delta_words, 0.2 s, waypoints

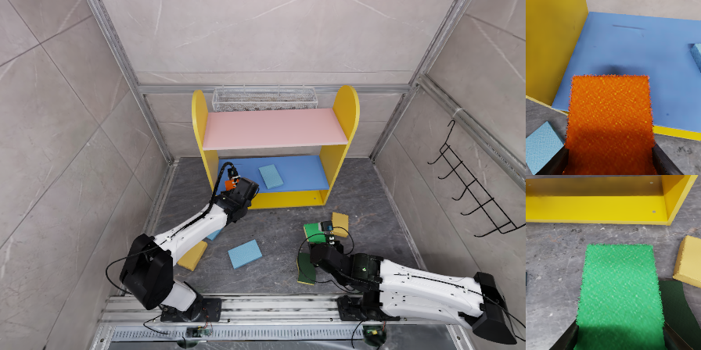R 201 754 308, -15 65 75, 99 5 15, 56. L -109 701 488, -18 64 74, 98 2 22, 57. Camera 888, 0 77 64, 100 0 0

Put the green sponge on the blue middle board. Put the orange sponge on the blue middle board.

R right 50 up 50 away 80 tipnear 8 ccw 1 tipright 4 close 1 L up 10 away 90 tipaway 3 cw 6
